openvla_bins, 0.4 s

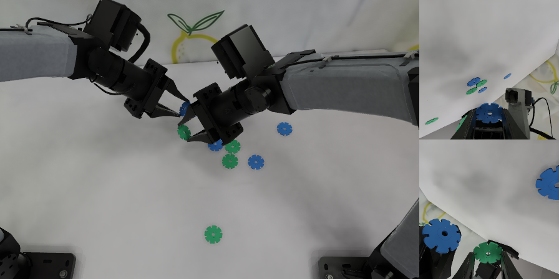R -40 -17 644, -71 35 62, 51 86 10, 31. L -59 -66 667, 71 33 62, 51 -85 -13, 31. Camera 640, -1 -47 -88

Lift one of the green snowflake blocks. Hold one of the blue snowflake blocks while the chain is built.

128 119 130 128 128 128 56 128 129 128 127 128 128 57
